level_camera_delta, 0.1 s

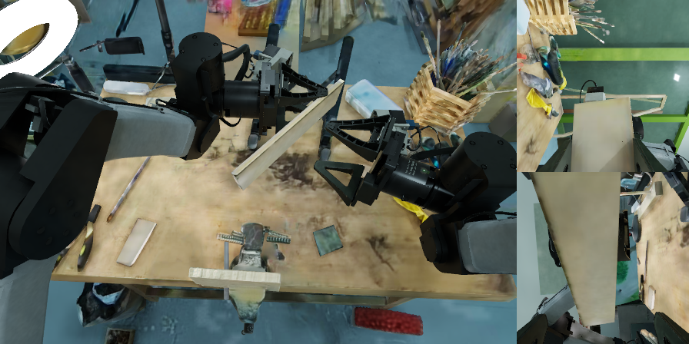R 109 405 270, -90 3 44, 0 100 -7, 91. L 99 399 350, 100 0 -5, 0 -100 1, 50. Camera 570, 2 87 50, 100 -2 0

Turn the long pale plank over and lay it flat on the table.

R501495511502503500501 L494510503497498501489
